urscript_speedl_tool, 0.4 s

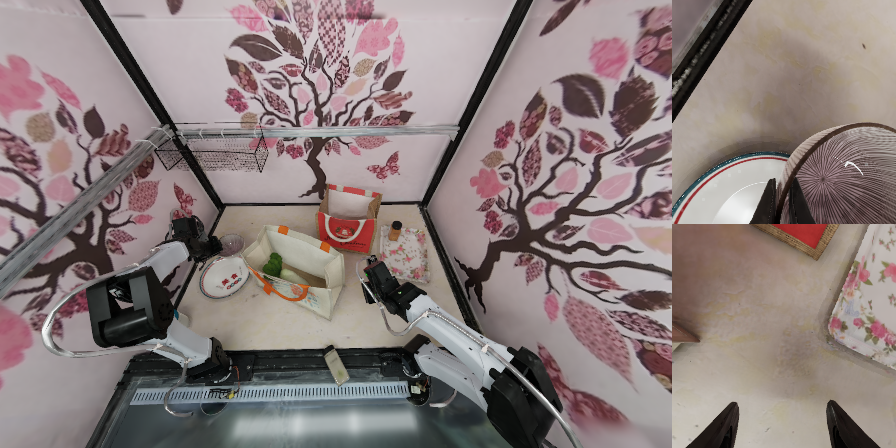R 144 712 292, -5 85 52, 97 -8 24, 65. L -497 702 444, -9 85 52, 86 -19 47, 7. Camera 799, 0 77 64, 100 0 0

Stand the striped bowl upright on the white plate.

speedl(in_tool([-0.088, -0.062, -0.048, 0.06, -0.29, -0.16]), a=5) # right
rq_move(81) # right
speedl(in_tool([-0.037, -0.028, -0.033, 0.06, 0.03, -0.11]), a=5) # left
rq_move(255) # left
